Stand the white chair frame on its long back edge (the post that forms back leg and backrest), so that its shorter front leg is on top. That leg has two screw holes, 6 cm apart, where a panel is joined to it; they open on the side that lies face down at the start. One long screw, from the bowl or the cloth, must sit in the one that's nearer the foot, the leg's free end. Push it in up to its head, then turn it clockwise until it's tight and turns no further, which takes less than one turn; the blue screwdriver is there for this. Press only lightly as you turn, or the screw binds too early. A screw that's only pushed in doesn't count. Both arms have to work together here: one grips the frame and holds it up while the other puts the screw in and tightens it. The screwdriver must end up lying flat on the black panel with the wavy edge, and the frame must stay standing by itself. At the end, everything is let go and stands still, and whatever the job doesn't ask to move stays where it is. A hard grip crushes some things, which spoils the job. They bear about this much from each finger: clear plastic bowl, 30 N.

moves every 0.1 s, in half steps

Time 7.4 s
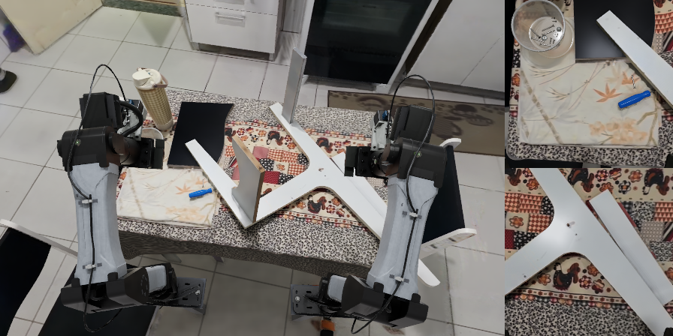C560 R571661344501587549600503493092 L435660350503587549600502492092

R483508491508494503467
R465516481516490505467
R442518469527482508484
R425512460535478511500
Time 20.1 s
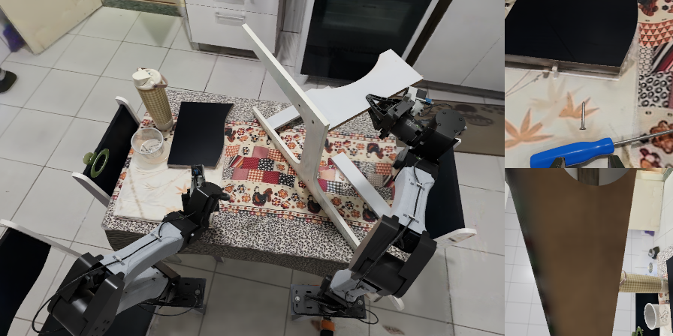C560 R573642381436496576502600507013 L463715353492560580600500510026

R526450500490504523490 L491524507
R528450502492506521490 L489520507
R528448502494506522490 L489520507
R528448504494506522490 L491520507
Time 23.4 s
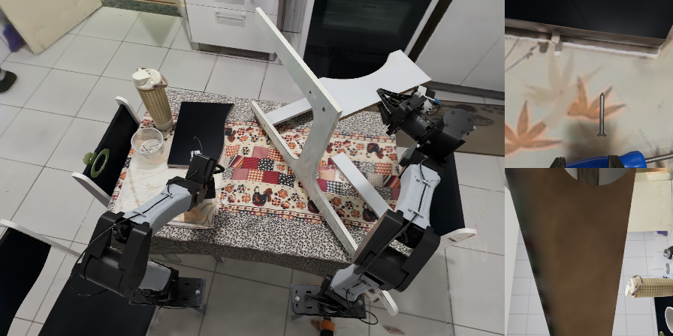C560 R578639383439493579491600502013 L459725359490588547599505511026

R488526501498498496490 L521502534469508487500
R486520499 L520508530477506488500
R488516497 L516514521483506491500
R486514495 L513510517487504493500
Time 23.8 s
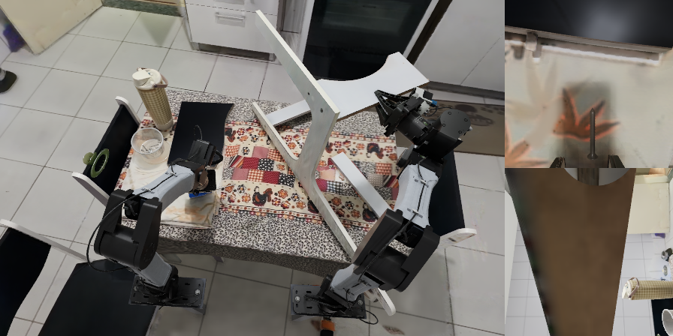C560 R578641384440494580492600502013 L460728362495594533600503509026

R486514495 L513504517488504495500
R485514493498494498490 L511498517492502495500
R485512493498494498490 L509500517
R483514493498494498490 L507502513
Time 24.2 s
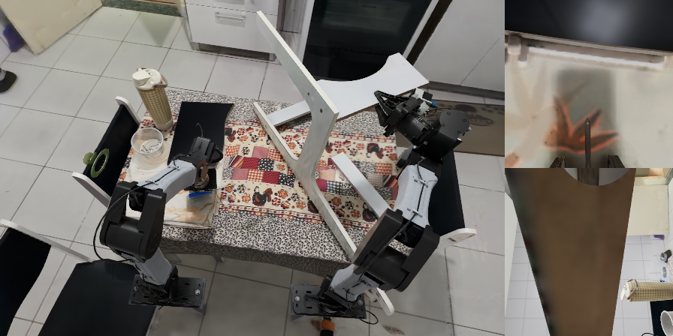C560 R578642384441494580493600502013 L460731363496596528600502508026

R483514493498494498490 L507504511
R483512493500494498490 L507502513
R483510491500492498490 L505500508
R483506491500492496490 L505498506
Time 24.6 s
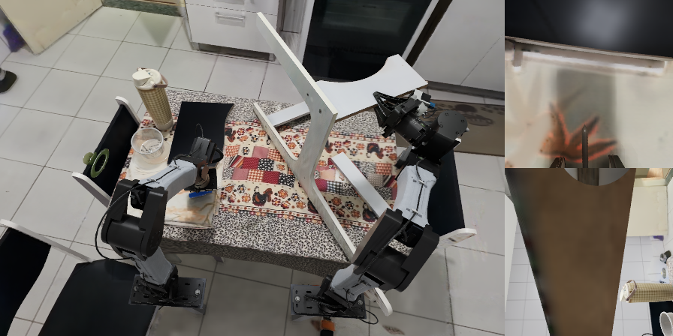C560 R578643384441494581493600502013 L461732363496596529600501508026

R483504491500492498490 L506496504
R483504491500492496490 L505496506
R485504491500492498490 L505496506
R487502491500492498490 L506496504
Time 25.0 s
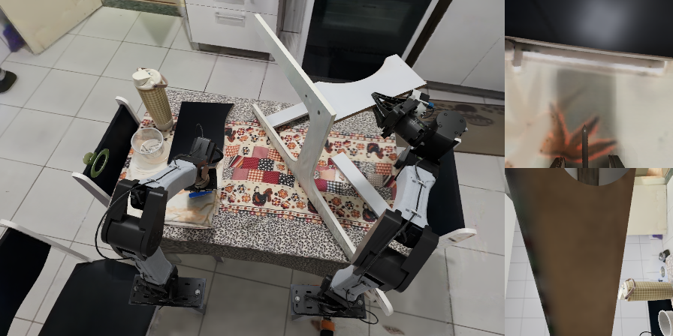C560 R577643384440495580493600502013 L461732363496596529600501508026

R491502493498494498490 L503496506
R494502496 L503496506
L504496504
L502496502
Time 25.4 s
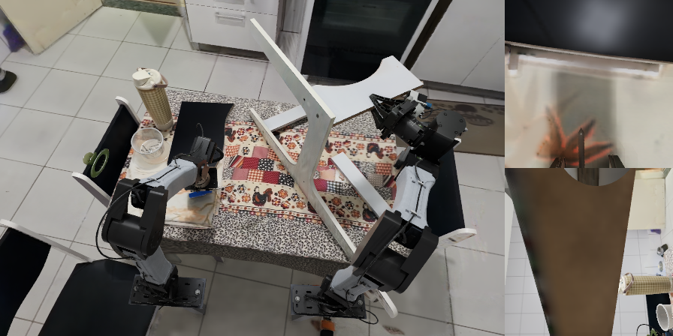C560 R575644383438496578494600501013 L461732364497596529600501508026

hold
hold
hold
hold
hold
